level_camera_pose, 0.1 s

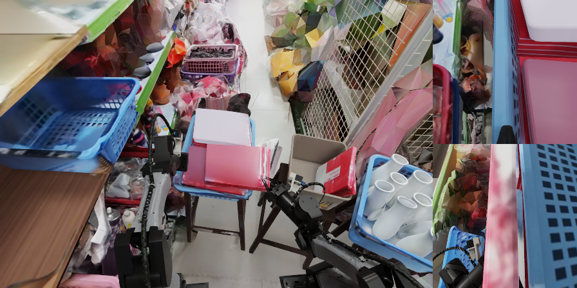R 150 687 405, -57 0 82, 0 100 0, 16. L -165 683 510, 9 70 71, 99 1 -14, 0. Camera 1603, -2 76 65, 100 3 0
R537672351443500582500600500016 L459671378509570571599501486000

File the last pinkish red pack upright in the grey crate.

R537676351440512579507599490000 L459673376511571570599501484000
